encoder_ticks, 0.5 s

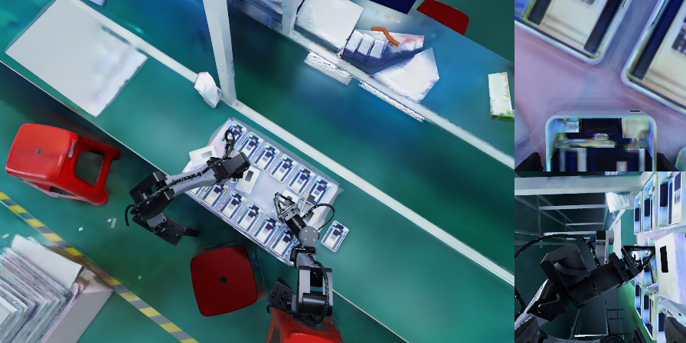R joints 25 100 23 76 -41 90, 301 -53 130, 42 91 -2, -3 -1 -100, 92. L joints -29 102 62 -34 -19 -48, 343 181 18, 38 16 -91, 37 -93 -1, 82. Camera 113 -71 1317, 20 11 -97, 49 -87 0
2327,3189,2308,2912,1585,3077,92,1717,3214,2748,1664,1834,1497,82

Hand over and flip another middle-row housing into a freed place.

2327,3189,2308,2912,1585,3077,93,1725,3177,2742,1666,1835,1500,61
